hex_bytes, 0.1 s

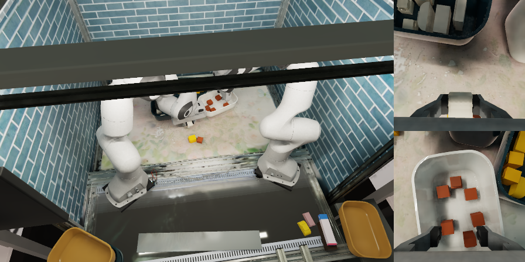R 152 1091 1085, -2 100 0, -35 0 94, 52. L -43 1111 872, 1 100 0, 95 -1 31, 30. Camera 1191, 0 81 59, 100 0 0

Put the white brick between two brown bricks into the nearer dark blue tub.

8E470080E8037FC8AD5469537C7805802802838AD7
